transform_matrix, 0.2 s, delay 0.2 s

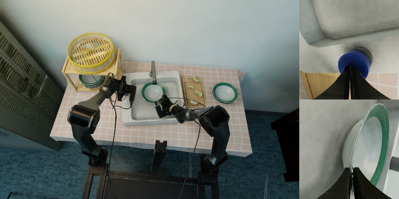R 349 -25 53, 65 51 -56, 44 34 83, 3. L 377 200 110, 42 -7 -90, -90 13 -43, 0. Camera -150 25 1024, 46 2 -89, 7 -100 1
right matrix: -0.616 0.442 0.652 0.349 0.788 0.339 0.514 -0.025 0.006 0.831 -0.557 0.053; gripper: 0.003
left matrix: -0.145 -0.895 0.421 0.377 -0.989 0.129 -0.066 0.200 0.004 -0.426 -0.905 0.110; gripper: 0.000

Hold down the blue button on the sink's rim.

right matrix: -0.620 0.450 0.643 0.348 0.784 0.346 0.515 -0.025 0.009 0.823 -0.568 0.049; gripper: 0.000
left matrix: -0.145 -0.897 0.417 0.365 -0.989 0.129 -0.066 0.202 0.006 -0.423 -0.906 0.075
